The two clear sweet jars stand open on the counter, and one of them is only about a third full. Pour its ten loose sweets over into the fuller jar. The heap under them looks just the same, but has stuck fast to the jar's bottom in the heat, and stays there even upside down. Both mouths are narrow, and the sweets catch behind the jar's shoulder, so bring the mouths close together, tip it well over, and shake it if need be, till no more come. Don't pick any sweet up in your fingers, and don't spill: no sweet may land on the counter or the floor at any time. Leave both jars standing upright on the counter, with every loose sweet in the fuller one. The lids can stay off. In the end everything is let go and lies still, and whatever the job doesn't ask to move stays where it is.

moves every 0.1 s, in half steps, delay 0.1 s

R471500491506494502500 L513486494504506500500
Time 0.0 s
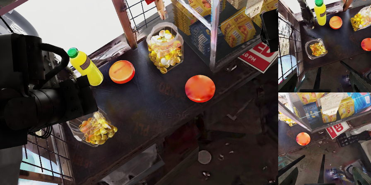C563 R549614331490589545598500522093 L440614302490589544597499525092

R444502480512486503500 L527472487511512500500
R424500470516482504500 L535458482515516500500
R420496462519482507500 L533444472520514499500
R422500463520484508500 L528434468522514498500
R426506464518486509500 L525428469527512498500
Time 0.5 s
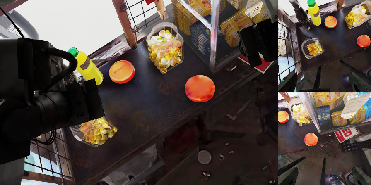C563 R535615326481584551593500536093 L445610299494587548598498517092

R427516467519490512500 L520424467529510498500
R427522473520492514500 L513424462527508498500
R431526473520494514500 L504426463527506498500
R435530485520498514500 L496428462527502498500
R436534498521502517500 L491430458527500498500
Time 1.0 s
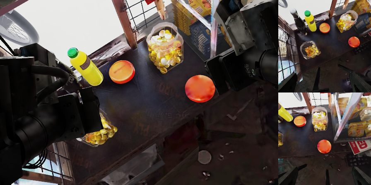C563 R519619321468574559589502546093 L448601294498581559599494512092

R440538504519504516500 L487432456527498498500
R446540517520510514500 L481434456526494500500
R450538529523514513500 L475436454526490500500
R458536535521516513500 L472440457524488499500
R463540545520520508500 L462442455525484501500
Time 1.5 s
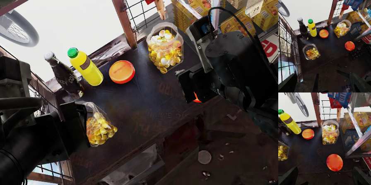C563 R503627326459555573588505546093 L446590285498572570599491512092

R465542555521524506500 L457444451525480501500
R471538551517522505500 L461450452523482503500
R479538554519524501500 L473460466516486502500
R477532562521526502500 L485472479512492503500
R482532555517524500500 L489482489507496503500
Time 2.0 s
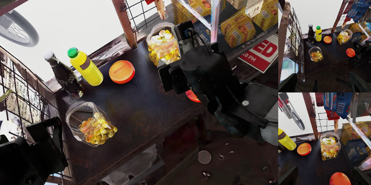C563 R494632339466539586593505535093 L441584279492564577597489520092

R486540557517526496500 L490486492506496502500
R488536558519526497500 L492484493506496502500
R487538555517524496500 L495484491506498502500
R496530531509516493500 L494486493506498502500
R499522525509514493500 L496492494
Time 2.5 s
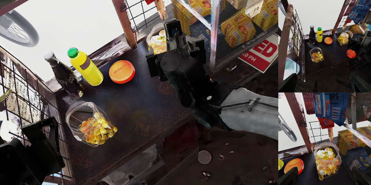C563 R491641351478529593598502522093 L440582278491563577597488521092

R498510527512514496500 L497494497
R495518528511514494500 L497496497
R497518525507512492500
R496506522509510495500
R494496521509508499500
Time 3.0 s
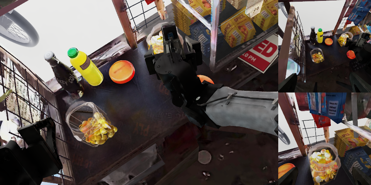C563 R490646356486524596599499515093 L440582278490562578597489521092

R494492521509508499500
R494490521509508499500
R493488523508508501500
R492488520508508501500
R493484517508506501500
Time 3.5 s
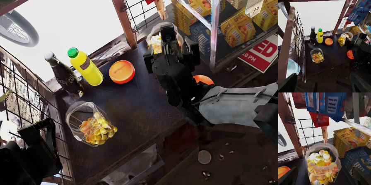C563 R490648358489522597599498512093 L440582278490562578597489521092

R495482513506504500500
R496480511506502502500
R494478510506502502500
R494480509506502502500
R494480509506502502500
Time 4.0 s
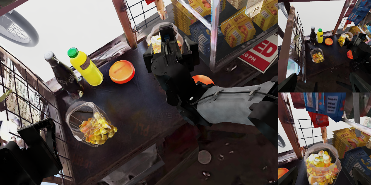C563 R490648359490521597599498511093 L440582278490562578597489521092

R495484507
R498492506
R499496502
hold
hold
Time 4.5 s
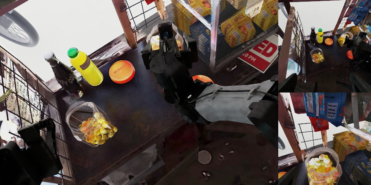C563 R489646360491519598600498510092 L440582278490562578597489521092

R494516519
R489530534
R489534528
R494532530
R494518532
R493514529
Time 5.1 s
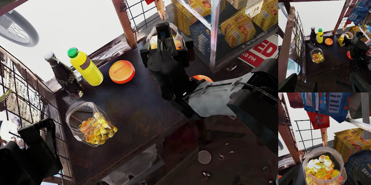C563 R488651365493519598600498508093 L440582278490562578597489521092

R492516525
R493514523
R494512521
R494510515
R495508513
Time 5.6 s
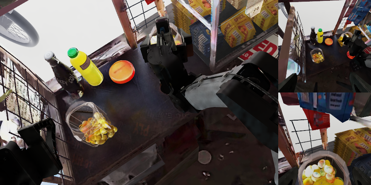C563 R487653370493519598600498508093 L440582278490562578597489521092

R494508515
R495510517
R495512517
R495510513
R497506507
